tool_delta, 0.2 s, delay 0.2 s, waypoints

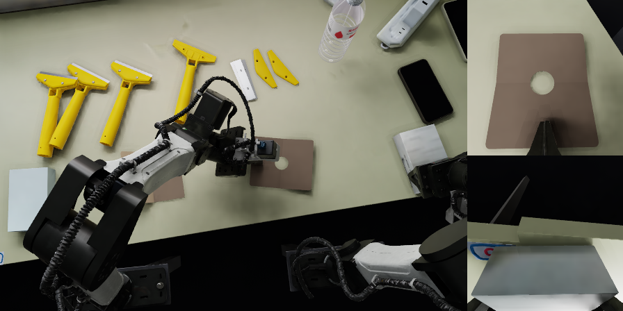R 428 774 128, -9 97 24, -96 -2 -28, 79. L 52 780 154, 73 68 -9, -11 -1 -99, 0. Camera 796, 0 98 21, 100 0 0

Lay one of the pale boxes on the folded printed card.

R478534463490505456489 L488499501502495498500
